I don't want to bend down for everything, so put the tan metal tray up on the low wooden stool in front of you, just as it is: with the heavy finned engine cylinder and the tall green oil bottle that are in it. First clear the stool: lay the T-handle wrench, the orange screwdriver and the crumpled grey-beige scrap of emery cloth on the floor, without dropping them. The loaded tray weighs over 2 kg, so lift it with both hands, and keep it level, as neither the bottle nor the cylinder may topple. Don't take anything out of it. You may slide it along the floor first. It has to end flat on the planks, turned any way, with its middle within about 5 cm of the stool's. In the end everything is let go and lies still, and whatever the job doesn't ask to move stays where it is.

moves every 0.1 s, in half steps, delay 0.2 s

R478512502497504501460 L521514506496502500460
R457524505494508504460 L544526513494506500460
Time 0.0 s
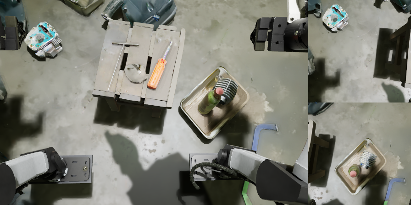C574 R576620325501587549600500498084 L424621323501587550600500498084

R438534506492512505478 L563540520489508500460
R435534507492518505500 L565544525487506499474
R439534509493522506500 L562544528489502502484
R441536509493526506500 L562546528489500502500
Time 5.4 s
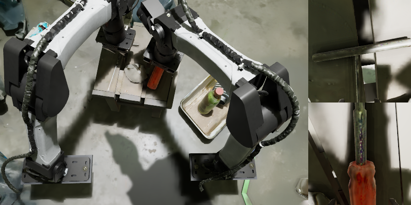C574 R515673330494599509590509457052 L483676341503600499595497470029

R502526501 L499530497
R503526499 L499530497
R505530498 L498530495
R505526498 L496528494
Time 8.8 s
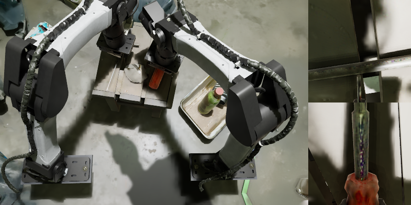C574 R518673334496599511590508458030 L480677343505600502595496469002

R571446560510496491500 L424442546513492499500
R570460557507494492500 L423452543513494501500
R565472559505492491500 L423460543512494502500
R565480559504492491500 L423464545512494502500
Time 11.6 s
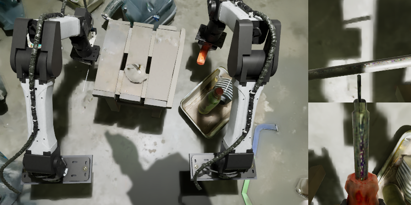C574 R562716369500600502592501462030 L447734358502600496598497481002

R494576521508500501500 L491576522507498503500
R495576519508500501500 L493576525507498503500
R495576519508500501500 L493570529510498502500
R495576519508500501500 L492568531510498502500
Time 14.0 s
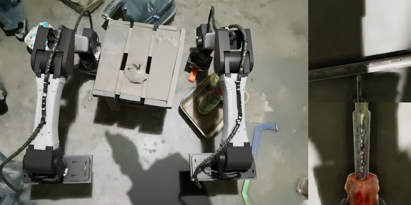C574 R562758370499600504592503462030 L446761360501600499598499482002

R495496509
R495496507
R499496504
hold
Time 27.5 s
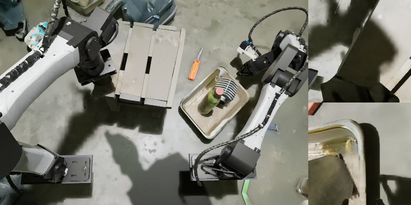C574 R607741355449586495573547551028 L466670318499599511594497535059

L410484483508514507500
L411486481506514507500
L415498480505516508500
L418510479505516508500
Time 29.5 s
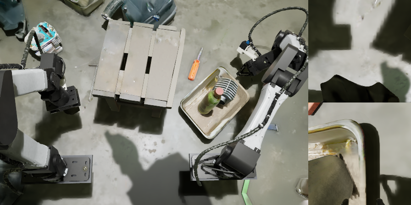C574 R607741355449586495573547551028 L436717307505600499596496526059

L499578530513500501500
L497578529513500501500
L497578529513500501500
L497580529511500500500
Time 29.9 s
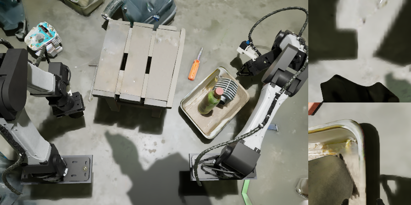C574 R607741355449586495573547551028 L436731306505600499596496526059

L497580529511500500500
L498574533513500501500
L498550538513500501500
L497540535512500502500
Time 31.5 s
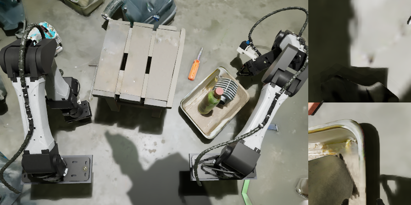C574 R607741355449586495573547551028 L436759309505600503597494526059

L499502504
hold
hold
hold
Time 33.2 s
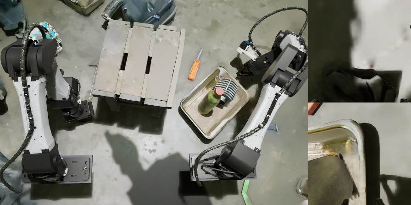C574 R607741355449586495573547550028 L436759310505600503597495526078

L501468498
L502438494503500499500
L506396490508498497500
L510370485510498495500
L518364475511496494500
L523366464509496493500
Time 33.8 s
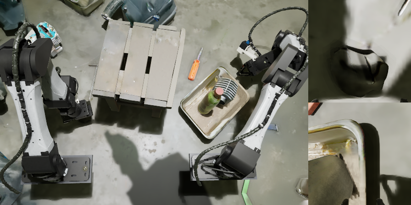C574 R607741355449586495573547550028 L436746307505600505597494525078

L531372452506496490500
L538372446504496489500
L544376440502496488460
L550380431498496489460
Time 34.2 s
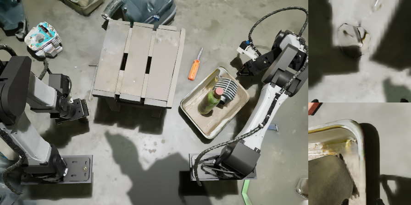C574 R607741355449586495573547550028 L439724303506599515596490526078

L558386422494496489470
L563392415487496491489
L567398421484496492494
L569400432485494494500
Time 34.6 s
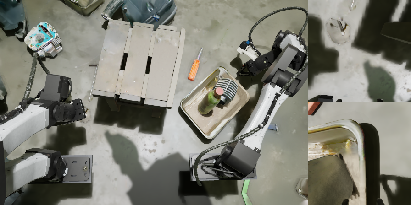C574 R607741355449586495573547550028 L449703297512597522596484521029

L566412444486492497500
L561424453487492499500
L555436468491490501500
L558442477496490500500
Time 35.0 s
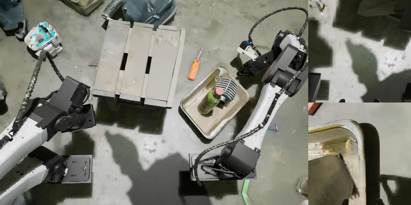C574 R607741355449586495573547550028 L463687288516597516597481516028

L561448485497492501500
L566450491498494499500
L572452498499496497500
L573456500499496497500
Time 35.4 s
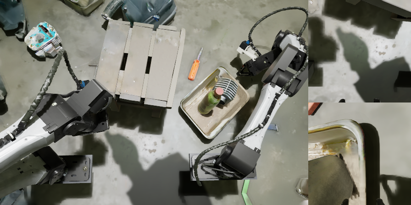C574 R607741355449586495573547550028 L473680285515598513598483514028

L579460500500498496500
L581462501500500496500
L583466502500502496500
L584468504500502496500
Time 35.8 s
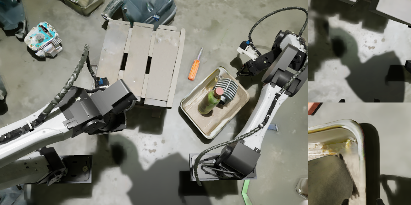C574 R607741355449586495573547550028 L485675284515598511598484512028

L587474503499504497500
L588478504499504497500
L590482505497504497500
L588486504495504496500
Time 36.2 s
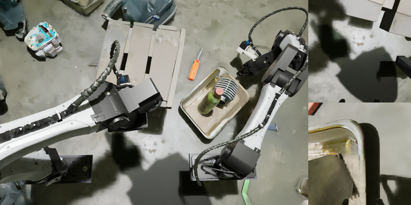C574 R607741355449586495573547550028 L499672285515599508598484508028

L588490504495504496500
L589494502493506495500
L589500502493506495500
L589504502494506493500
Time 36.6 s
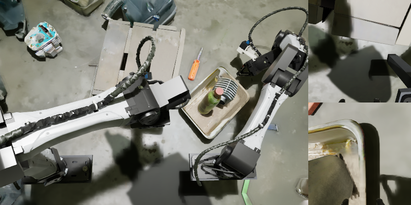C574 R607741355449586495573547550028 L513672286515599506599485505028

L587510501492504493500
L587514501492504493500
L588520506492502493500
L588524506492502493500
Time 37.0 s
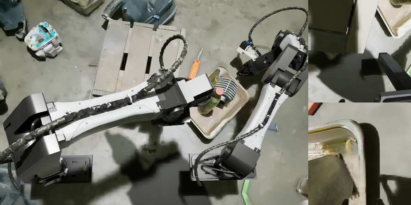C574 R607741355449586495573547550028 L526676288515599503599485502028

L585530507492500493500
L583536508493498491500
L578542509493496491500
L576548510494494489500
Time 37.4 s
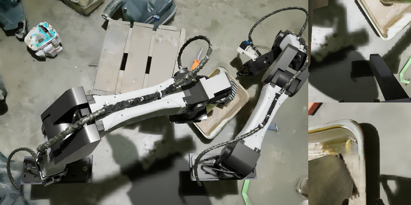C574 R607741355449586495573547550028 L539683291515599499599485503028

L572552513494492487500
L570556514497490486500
L565560514498486484500
L564562516498484482500
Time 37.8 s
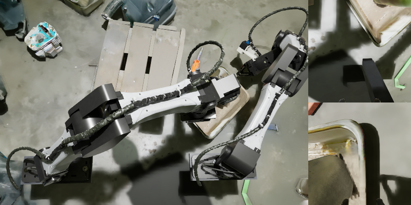C574 R607741355449586495573547550028 L546693292516599497599484506028

L557566518500480483500
L553568518503478482500
L545574517504476484500
L535580515506472485500
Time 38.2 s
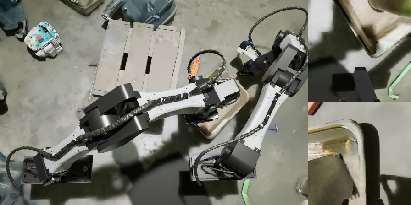C574 R607741355449586495573547550028 L552705294519598498597481514028

L527586514507468488500
L521584512509466488500
L521556512509474488500
L520546510511474489500
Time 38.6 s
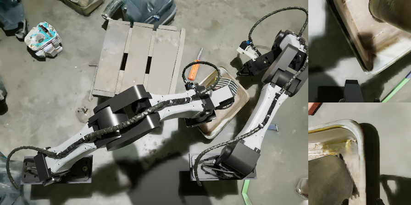C574 R607741355449586495573547550028 L553719296522598503594479527028

L518538509512472490500
L512540507512472492500
L507542505510476495500
L505536504510478497500
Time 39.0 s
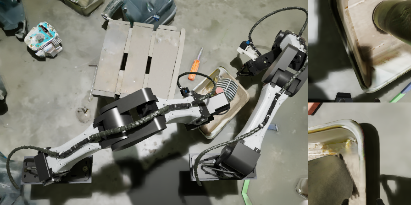C574 R607741355449586495573547550028 L554725296523597510590475537028

L504528506510480497500
L501522503508482497500
L500522500507484498500
L498524499506484500500
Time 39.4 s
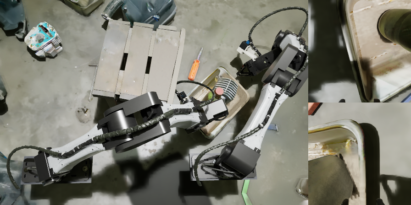C574 R607741355449586495573547550028 L554730297522596515586474544028

L498526499506484500500
L500520500506488500500
L502512501505492498500
L504508501503494497500
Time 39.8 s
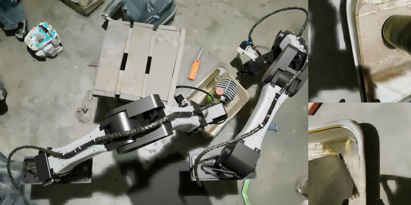C574 R607741355449586495573547550028 L553733296520596518583474548028

L504506501
L502506501
L502506501
L500506500
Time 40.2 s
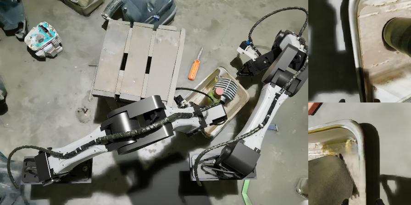C574 R607741355449586495573547550028 L553733297520596520582472550028

L501506498
L499504497
hold
hold
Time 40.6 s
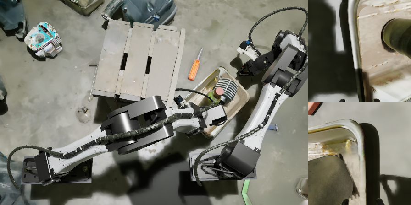C574 R607741355449586495573547550028 L553734296521596520582472550028

hold
hold
R488520498497496497500 L509518504500494500500
R478540496493492495500 L518538505498488499500
R472554494491492495500 L523552507498486499500
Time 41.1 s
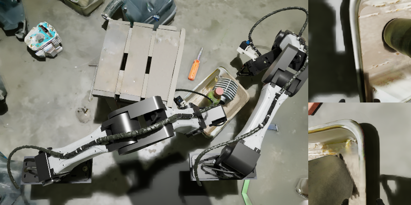C574 R607741355449586495573547550028 L553734296520596520582472551028

R468566490493492495500 L523548507499490497500
R466572487494494498500 L522534509500492496500
R476560484494496498500 L522512509500496494500
R480558484 L524506509500498494500
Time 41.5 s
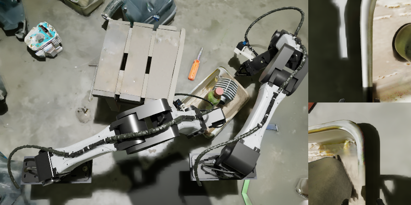C574 R605745355451587492572546552028 L554745297517596520579474555028

R481554482 L520506510
R477554482 L520510510
R476556480 L516512508
R476550484 L514506508
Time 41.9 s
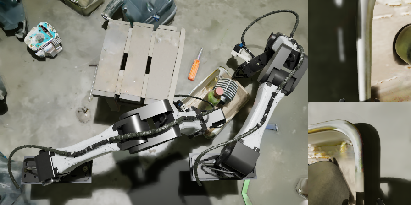C574 R604748354452587491573545552028 L556747297519596521578473556028

R477550482 L513504509
R477550482 L515504510
R476550480 L515506510
R477546482 L514504508
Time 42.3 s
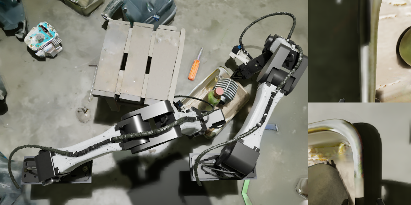C574 R603751354453588492573545552028 L556749298518596521579473556028

R479542483 L510500506
R480538484497498503494 L512494507501500498472
R482536485497498503494 L512492509501500496472
R480534484495498502488 L509494505499500497491
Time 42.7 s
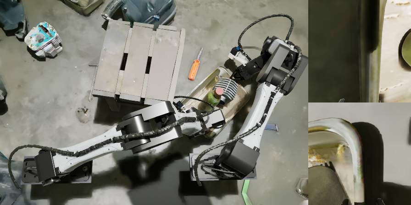C574 R603752354453588492573544552026 L558750298520596522578471556010

R482532487495498502488 L503496503498502499494
R483528487495498502490 L504496501498502499494
R488518491497498501493 L504496500498502499494
R498506499500500500494 L504496500
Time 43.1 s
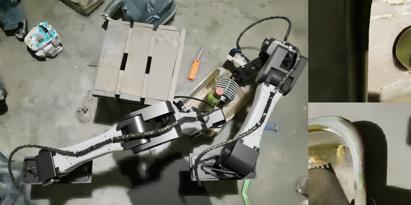C574 R601756352452587489572546551010 L558750298520596522577471557007

R500500500500500500495 L504496500
R500500500500500500495 L504496500
R500500500500500500495 L504496500
R500500500500500500504 L504496500
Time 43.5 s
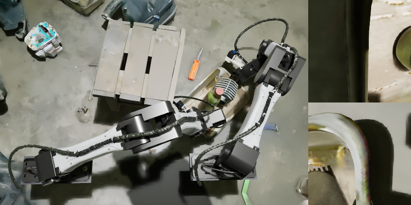C574 R600756352452587489572546551008 L558750298520596521577471557007

L504496500
L504496501
L504496501
L504496501
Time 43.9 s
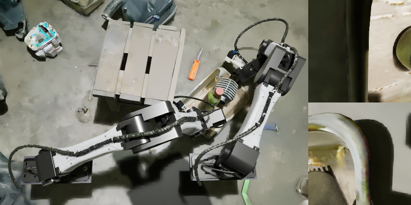C574 R600756352452587489572546551008 L558750298519596521577472557007

L504496501
L504496501
L504496501
L504496501
L504496500
L504496501
L504496501
L504496500
R501492503 L504490501
R503484503 L503486503
R505478504 L505478504
R504470506 L507472505
R506468507 L507470505
R506466507 L507468505
R506466507 L509468505
R506466507 L509468504
R506466507 L509468504
R506466507 L509468505
R506468507 L509468504
R504468506 L509468504
R504468506 L509470504
R504468506 L509470504
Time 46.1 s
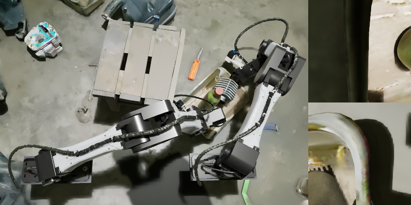C574 R600756352452587489573547551008 L557750299519596520578473556007

R505470508 L511474504
R504470512 L512478507504494495494
R504470517 L513482509504494495494
R504472519506500502500 L513488509504494495494
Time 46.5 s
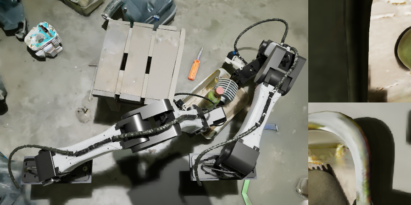C574 R600756350452587487573548550008 L556748298517597518580476555007

R504474519506500500500 L513490509504494495494
R502478516506500502500 L512492509504494495494
R501484513506500502500 L510496508502494494494
R500492511 L507498505501494496494
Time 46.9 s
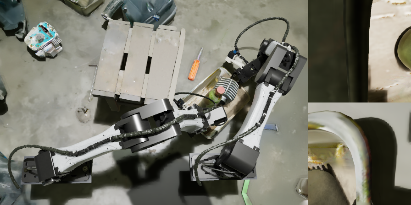C574 R601754351453587487573547550008 L557747299518596520579474555007

R497496507 L506500502
R496498505 L504500501
R496500505
R496502505
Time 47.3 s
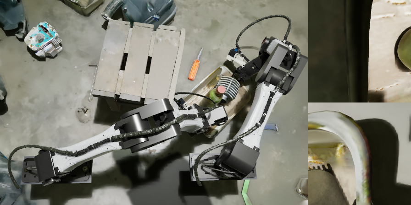C574 R601753352453587487573546551008 L558747299518596520579473555007

R496502505
R496502505
R497502503
R497502503
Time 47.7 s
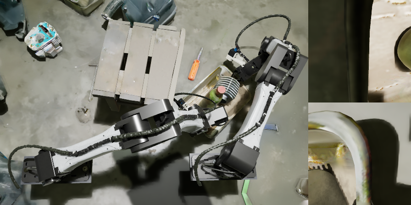C574 R601752352453587487572546552008 L558747299518596521578473556007

R497502503
R497502503
R497502503
R499502504
R511480498501508503500 L503478503500508500494
R524456492501514503500 L503456508500514500494
R537426486501520503500 L506426513500520500494
R549400484500526500500 L509400516498526499494
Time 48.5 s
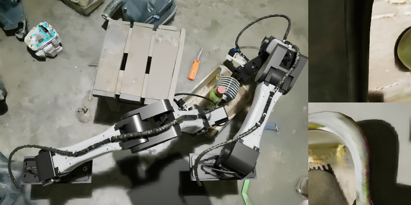C574 R601752352452587488572547551008 L558746299518596521578473556007

R551386485500528500500 L509386521498528499494
R546386486500528500500 L504384523498528499494
R539394483499526502500 L500388522497528501494
R535402477497528503500 L495392519497528503494
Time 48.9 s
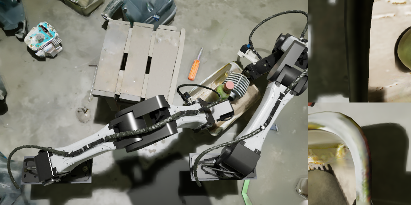C574 R609735350452588495578545544008 L561731302521596520584471547007

R529404475497528503500 L491394518495530502494
R526402471495530502500 L488392521495532502494
R522398472497532503500 L482388525497534503494
R516394474497532503500 L476388529497534503494
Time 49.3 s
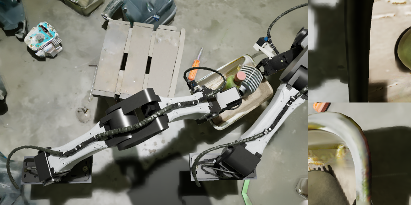C574 R615720347452588502582545535008 L561715305524596517588471537007

R508396473496534505500 L469390535497536503494
R502398473496536505500 L462394537497538503494
R491404473495536507500 L456398541497540503494
R485408471495538507500 L452402542499540504494
